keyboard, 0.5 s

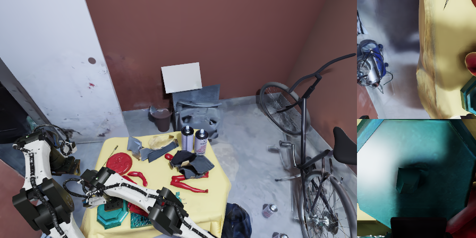R -280 816 286, -5 100 5, -24 -6 97, 41. L -496 731 381, 2 100 2, 100 -2 0, 79. Camera 889, -1 72 70, 100 2 0

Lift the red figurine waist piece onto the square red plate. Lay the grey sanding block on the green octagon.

R> x6 L> d1
